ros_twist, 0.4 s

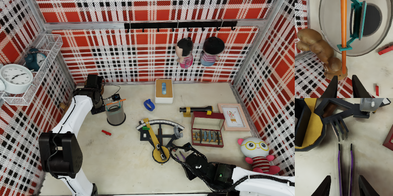R 167 -133 57, 57 27 -78, 45 -89 1, 45. L 423 310 185, 45 17 -88, -82 -29 -48, 22. Camera -124 52 898, 64 0 -77, -1 -100 -1

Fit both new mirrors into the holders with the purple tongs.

right_twist: {linear: {x: 0.013, y: 0.005, z: -0.066}, angular: {x: 0.00, y: 0.01, z: 0.00}}
right_gripper: {position: 0.046}
left_twist: {linear: {x: 0.000, y: 0.000, z: 0.000}, angular: {x: 0.00, y: 0.00, z: 0.00}}
left_gripper: {position: 0.022}
